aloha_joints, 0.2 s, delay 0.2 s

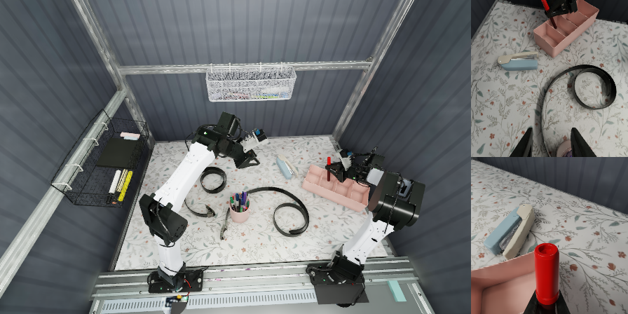R joints -31 110 67 -12 -60 -50, 433 -399 109, 69 60 -41, 64 -77 -3, 14. L joints -32 108 119 -64 31 34, 341 -14 305, 15 -72 -68, -98 -22 1, 34. Camera -121 69 871, 64 -1 -76, -4 -100 -2
[-0.552, 1.880, 2.074, -1.123, 0.543, 0.592, 0.36, -0.537, 1.923, 1.164, -0.213, -1.053, -0.878, 0.14]

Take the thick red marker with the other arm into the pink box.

[-0.551, 1.881, 2.074, -1.123, 0.543, 0.592, 0.36, -0.535, 1.951, 1.113, -0.113, -1.057, -0.869, 0.08]
